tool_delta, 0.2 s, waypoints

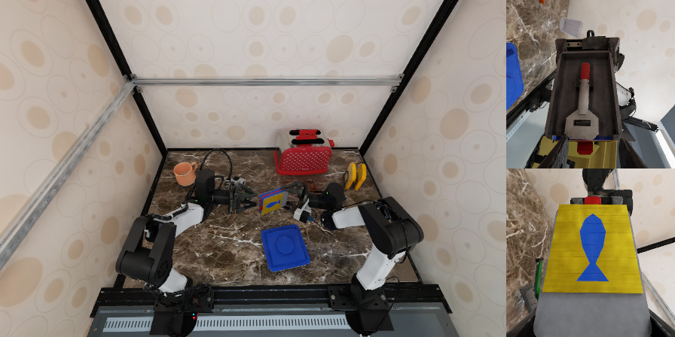R 113 685 433, -99 -5 12, 8 -95 31, 76. L 4 653 400, 100 6 -6, 7 -95 29, 46. Camera 879, 0 77 64, 100 0 0

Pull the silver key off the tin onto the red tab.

R499497500501500504489 L504488503501500492499
